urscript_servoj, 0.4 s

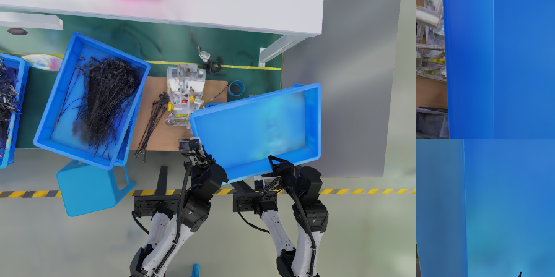R joints 1 65 77 -72 -13 -103, 253 -185 261, 47 25 -85, 82 24 52, 38. L joints -34 77 82 -58 -15 -43, 307 81 271, 63 -10 -77, 16 -95 26, 9. Camera 422 185 1099, -9 -15 -98, 1 -99 15
servoj([0.0214, 1.1414, 1.3365, -1.2602, -0.2322, -1.7898]) # right
rq_move(149) # right
servoj([-0.5859, 1.3372, 1.4229, -1.0182, -0.2565, -0.7489]) # left
rq_move(230) # left

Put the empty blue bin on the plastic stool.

servoj([0.0228, 1.1410, 1.3342, -1.2700, -0.2096, -1.7852]) # right
rq_move(147) # right
servoj([-0.5828, 1.3305, 1.4322, -1.0194, -0.2399, -0.7752]) # left
rq_move(255) # left
